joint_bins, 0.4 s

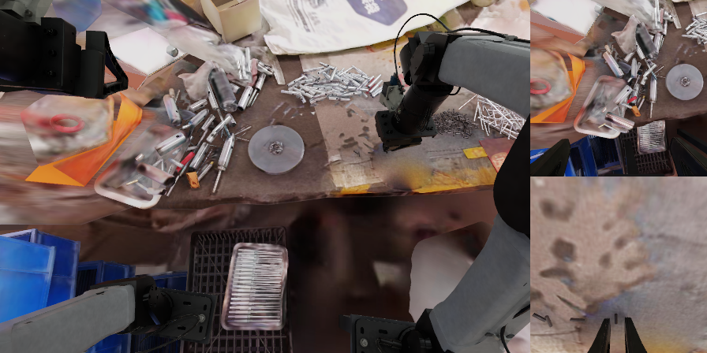R joints 3 120 87 -58 0 -7, 386 -206 19, -1 0 -100, 18 -98 0, 14. L joints 13 77 98 -83 6 12, 276 274 301, 48 0 -88, -1 -100 -1, 92. Camera 53 1 545, 40 10 -91, 12 -99 -6

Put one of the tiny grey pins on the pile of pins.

128 135 127 129 128 128 33 128 128 128 128 128 128 255
